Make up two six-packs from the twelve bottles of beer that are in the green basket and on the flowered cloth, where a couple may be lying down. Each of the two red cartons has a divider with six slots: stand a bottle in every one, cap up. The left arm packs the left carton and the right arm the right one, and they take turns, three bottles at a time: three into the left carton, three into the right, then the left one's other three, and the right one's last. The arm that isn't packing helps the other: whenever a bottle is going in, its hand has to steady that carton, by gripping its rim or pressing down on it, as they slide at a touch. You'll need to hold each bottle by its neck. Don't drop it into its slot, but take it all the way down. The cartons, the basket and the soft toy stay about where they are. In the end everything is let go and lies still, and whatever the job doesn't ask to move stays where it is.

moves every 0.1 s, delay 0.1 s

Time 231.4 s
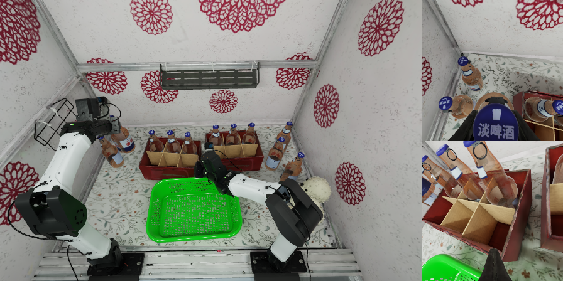C548 R483683378449551570585542531000 L396647405491563577599501511039

L499498507
L499499506
L500500505
L500502504
L500504502
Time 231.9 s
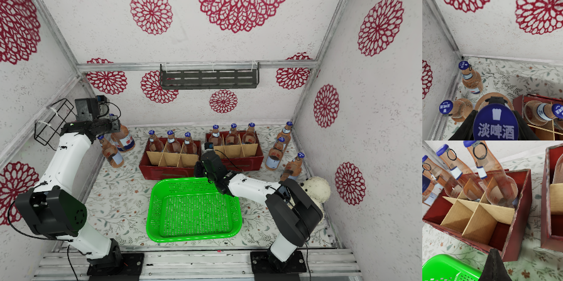C548 R483683378449551570585542531000 L395645406491561579599501511039

L500505502
L500505502
L500504502
L500502502
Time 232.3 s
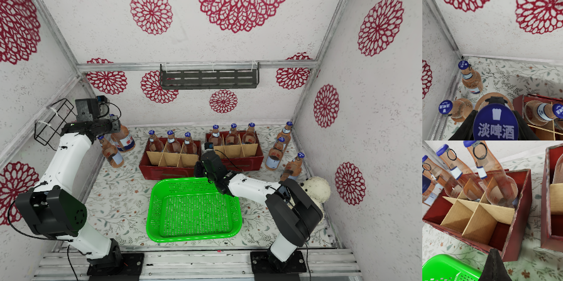C548 R483683378449551570585542531000 L395646406491561579599501511039

L500501502
L500501502
L510497492497503499490
L520493481495506499490
L521492479494506499490
L529484472495508499490
